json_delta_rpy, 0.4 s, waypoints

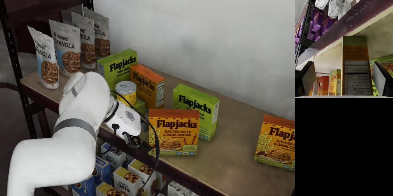R 408 138 63, 44 -55 -71, 78 63 0, 88. Camera -213 -326 744, 66 50 -56, 60 -80 0

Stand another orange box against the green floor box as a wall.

{"arm": {"position": {"x": 16.0, "y": 7.7, "z": 69.2}, "rotation": {"roll": 0.0, "pitch": 0.0, "yaw": 0.1}, "grip": 1.00}}
